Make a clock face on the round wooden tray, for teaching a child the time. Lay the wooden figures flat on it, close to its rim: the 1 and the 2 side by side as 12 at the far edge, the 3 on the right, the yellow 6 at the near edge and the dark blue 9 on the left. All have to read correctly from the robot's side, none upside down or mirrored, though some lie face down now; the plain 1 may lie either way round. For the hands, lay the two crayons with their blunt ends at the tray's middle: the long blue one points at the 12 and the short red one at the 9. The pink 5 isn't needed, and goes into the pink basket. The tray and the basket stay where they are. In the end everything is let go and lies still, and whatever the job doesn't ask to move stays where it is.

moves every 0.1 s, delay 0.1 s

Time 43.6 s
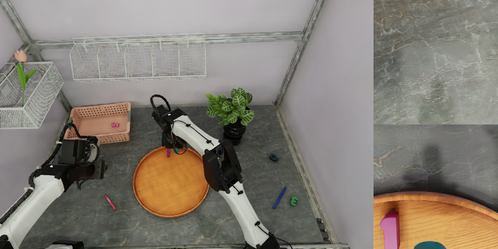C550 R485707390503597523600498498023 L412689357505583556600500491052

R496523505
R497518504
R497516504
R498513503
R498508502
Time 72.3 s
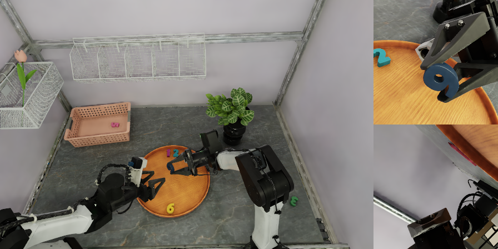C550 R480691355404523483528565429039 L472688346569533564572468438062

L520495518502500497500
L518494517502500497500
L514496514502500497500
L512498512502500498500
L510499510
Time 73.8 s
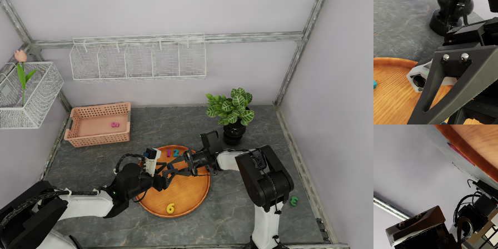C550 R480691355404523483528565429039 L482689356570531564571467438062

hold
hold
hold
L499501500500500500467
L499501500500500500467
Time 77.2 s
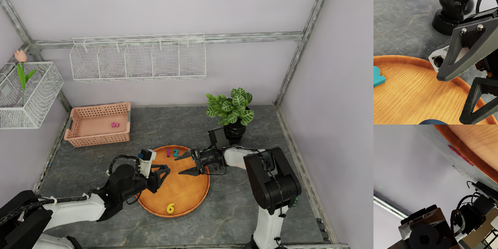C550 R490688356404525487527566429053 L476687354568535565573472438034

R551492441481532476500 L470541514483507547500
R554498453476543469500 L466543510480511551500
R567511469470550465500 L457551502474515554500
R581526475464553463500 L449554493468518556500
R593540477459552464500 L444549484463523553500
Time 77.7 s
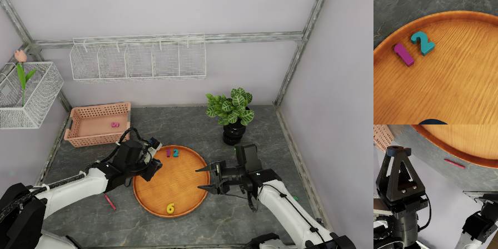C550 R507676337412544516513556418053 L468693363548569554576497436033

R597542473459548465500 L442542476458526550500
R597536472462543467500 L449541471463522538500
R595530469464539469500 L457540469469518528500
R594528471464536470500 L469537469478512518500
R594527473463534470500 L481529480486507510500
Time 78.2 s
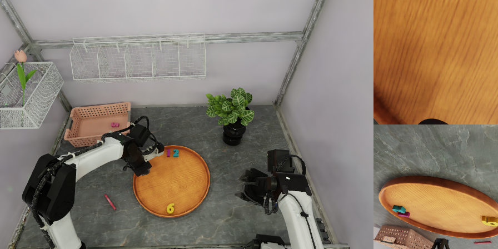C550 R546685332460584535465522409053 L452709361511599512556504417033

R593527479460533470500 L489522490493504506500
R594525484459534468500 L492520493495502504500
R591523497461531469500 L492519493495501504500
R588522507464529470500 L492516493495500504500
R576520515474521476500 L493513494495499503500
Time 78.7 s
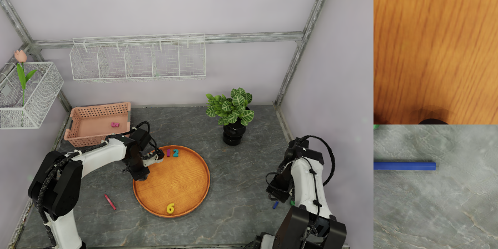C550 R579695332498600500433499425053 L450714359507600506552502414033

R566519519482515482500 L493511494495499503500
R543511509489509488500 L492511493495499503500
R525505501493505492500 L492511493495499503500
R511502493494503494500 L493510493495499503500
R506501491494502496500 L495506494496500503500
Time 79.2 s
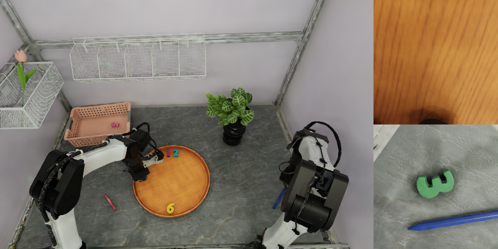C550 R597701340512598484423499436053 L449715359506600505552501415033

R505501492494502496500 L497502496498500502500
R505502492494502497500 L498500498
R504502493494502497500
R502502494495501499500
R500501495496501500500
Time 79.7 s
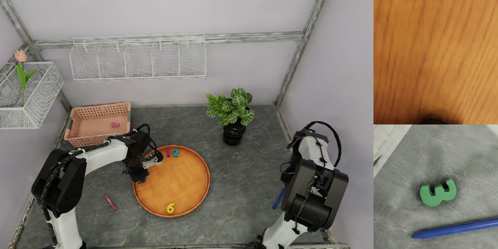C550 R599701339515597481422500437053 L448717358505600503552500415033

R499500496
R499500498
hold
hold
hold
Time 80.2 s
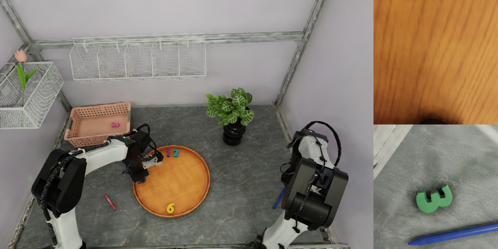C550 R599701337515596478422498438053 L448717358504600503552500415033

hold
hold
R499500501501499500520 L501498501500500499514
R499500501501499500520 L501498501500500499510
R500500501501499500510 L501499500500500500505
hold
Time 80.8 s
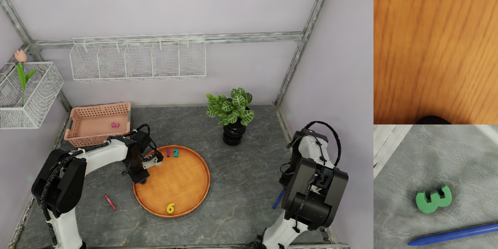C550 R599701337515596478422498438073 L448717358504600503552500415045

hold
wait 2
R503510496 L501483501
R507521491 L501467501
R508528488 L490449502505492497500
R510528490 L479437503510484494500
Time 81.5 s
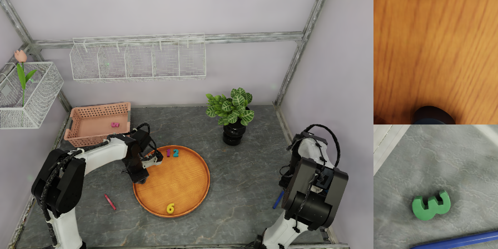C550 R599705335514596477422497438073 L448714357504600501552499415044

R510524496502499499500 L459442501518467490500
R509523498502498499500 L446456498523453486500
R507522499 L438474496525445483500
R506521498 L439478506529441480500
R505519498 L444477515529449482500
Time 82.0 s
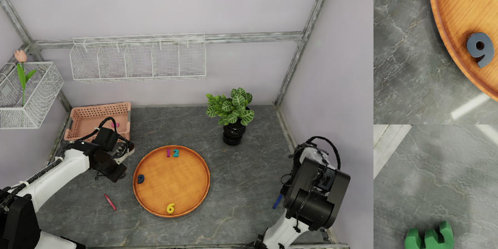C550 R602713332514597479422498437073 L429696353509596527585507448044

R504517498 L447475519527458484500
R503513498 L467480519520474489500
R502509499 L485487517513486493500
R502506499 L499493514508494496500
R501505498 L502495511506497497500
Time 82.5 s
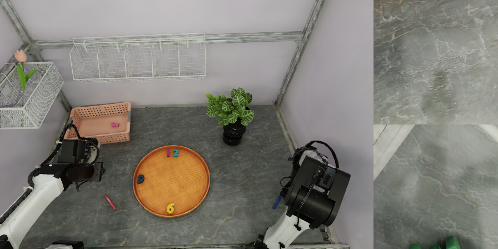C550 R603717332515597480423499437073 L412690354504586551599502490044

R500505497 L502496509505498498500
R500505497 L502497507504499499500
R500504497 L502498506503499499500
R500503497 L502498504
R500501498 L501499502
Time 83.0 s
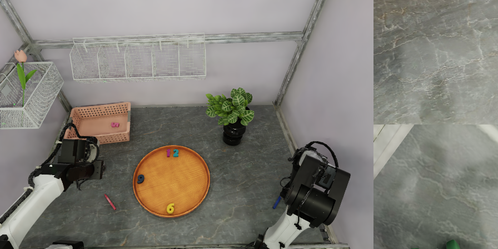C550 R603718332515597479423498437073 L412689356504584555600500492044

hold
hold
hold
hold
R500499500500500499460
R500499500500500499460
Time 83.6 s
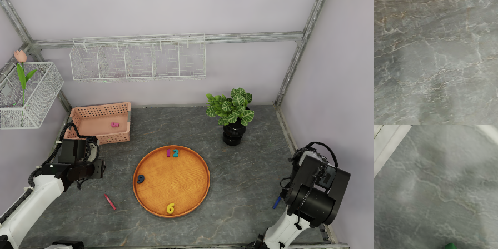C550 R603718332515597479423498437064 L412689357504583556600500492044

R500499500500500500477
hold
hold
hold
R500499501501500500506
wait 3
R500482501
R500464501
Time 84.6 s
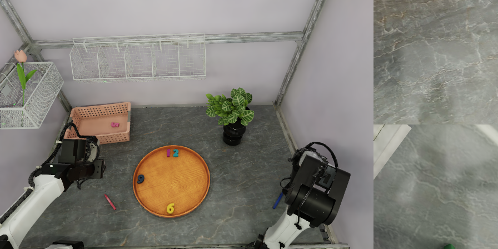C550 R603718331515596478423498437036 L412689357504583556600500492044

R482450497501487503500
R464444493501475505500
R450459491498456510500
R445476493495443514500
R447493497493435515500
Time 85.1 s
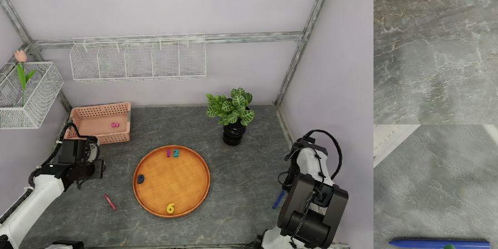C550 R595701332519597488442501418036 L412689357504583555600500492044

R448499502494431515500
R448498510497429514500
R447497515499428513500
R444498518500427512500
R442499519500427511500
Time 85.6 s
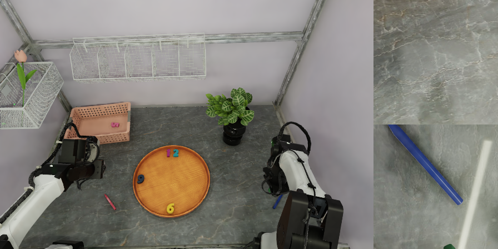C550 R576699335513599495525492404036 L412689357504583555600500492044

R441499519502428510500
R441499521504428510500
R440498522505428510500
R439498524506428509500
R437498526508428509500
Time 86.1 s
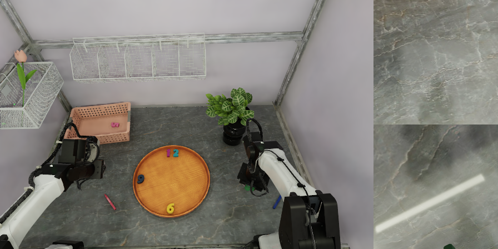C550 R555700339503600501592497462036 L412689357504583555600500492044

R437498526509428510500
R437498526510428510500
R438498526511428510500
R439500526512427511500
R440500526513426511500
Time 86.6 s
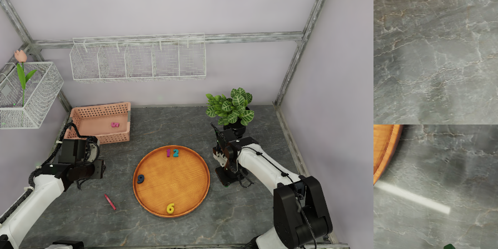C550 R534701345493600504588504548036 L412689357504583555600500492044

R442505531513432511500
R442509536512437511500
R451517534510454510500
R460523529508468510500
R472523517505482509500
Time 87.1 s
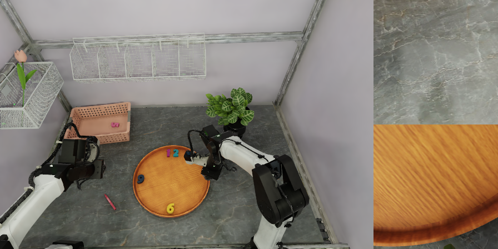C550 R518707355483598504533502594036 L412689357504583555600500492044

R479521512504489508500
R483518508503494507500
R485517503501496507500
R486512501500497506500
R487507501500497506500
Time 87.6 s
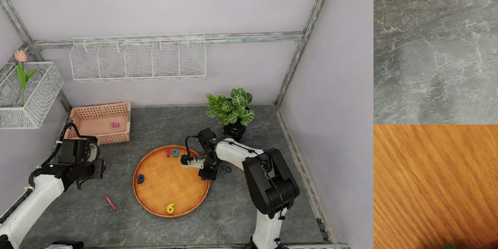C550 R515715359481598505523499597036 L412689357504583555600500492044

R487503500500497506500
R488503499499498506500
R488503498499498505500
R488503498499498505500
R490503498499498505500
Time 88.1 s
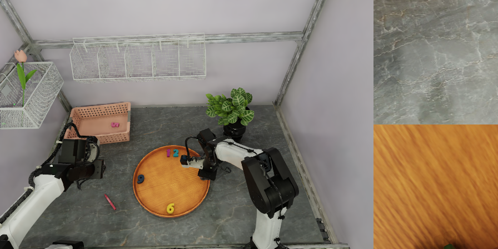C550 R514715359479598506522499598036 L412689357504583555600500492044

R493503498499499503500
R497501499
hold
hold
hold
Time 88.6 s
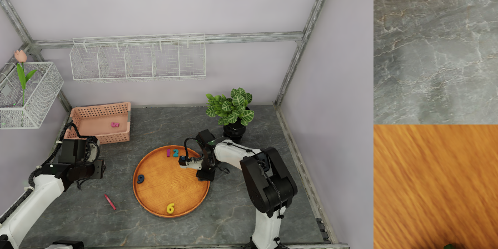C550 R512716359475597505521500598036 L412689357504583555600500492044

hold
R501500500500500500514
R501500500500500500510
R500500500500500500506
hold
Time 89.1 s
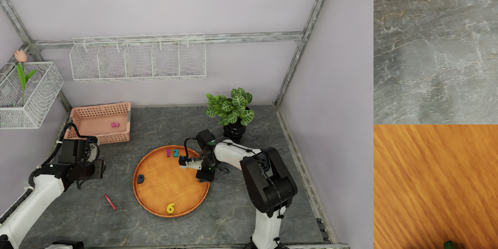C550 R512716359475597505521500598048 L412689357504583555600500492044

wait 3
R500486500
R500471500
R510455497500503500500
R520441494501506500500
R541447485501524499500
R559459478499540498500
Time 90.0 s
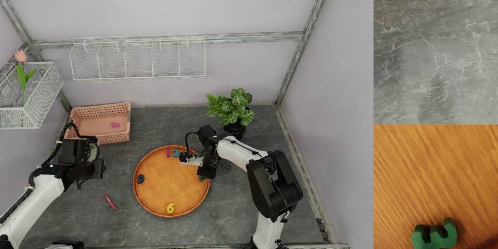C550 R514706358475597506523500597047 L412689357504583555600500492044

R568477472496554497500
R570490470494561496500
R567494473495565496500
R566494476497567496500
R566493477499568497500
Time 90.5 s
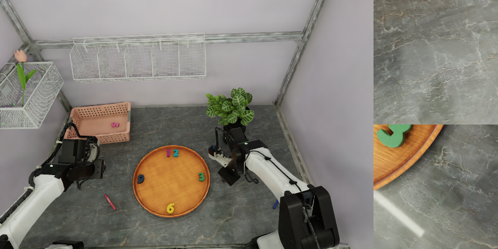C550 R538698348484598516577503563047 L412689357504583555600500492044

R567494476500569497500
R567494475501569497500
R567495474501569497500
R567495474502566496500
R568495472502563496500
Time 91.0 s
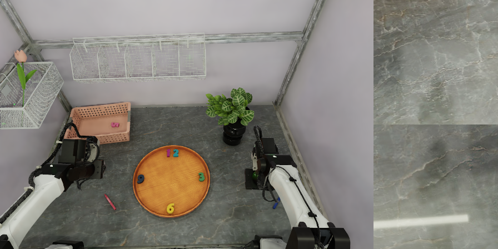C550 R562697339501598521599502484047 L412689357504583555600500492044

R564495473502548496500
R559495474501533496500
R538495482500518496500
R519496490500507496500
R506496496500500497500
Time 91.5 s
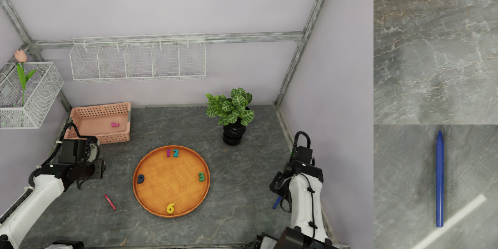C550 R584696330513597518576502435047 L412689357504583555600500492044

R504496497500500497500
R504496497500500497500
R504496498500500497500
R504496498500501497500
R504497498
